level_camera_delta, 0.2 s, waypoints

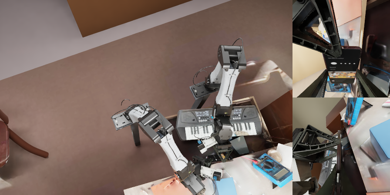R 303 1256 119, 79 45 42, 9 59 -80, 8. L 359 1261 141, 12 60 -79, -8 80 60, 65. Camera 1486, 0 94 33, 100 0 0

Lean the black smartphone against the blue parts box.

R500506502499499502492 L500498497499499500489
